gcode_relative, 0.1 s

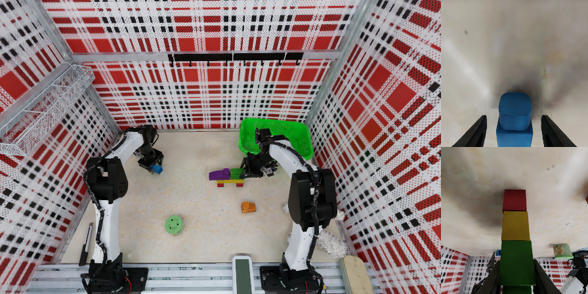R 374 -162 108, 2 55 -84, -100 0 -2, 32. L 464 272 25, -3 -1 -100, 88 -48 -2, 57. Camera -52 -69 805, 64 0 -77, -1 -100 -1

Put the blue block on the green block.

T1 G91 G1 X0.0 Y0.0 Z0.0 A0.0 B0.0 C0.0 S0.0
T2 G91 G1 X0.2 Y0.0 Z-2.4 A0.0 B0.0 C0.0 S57.7
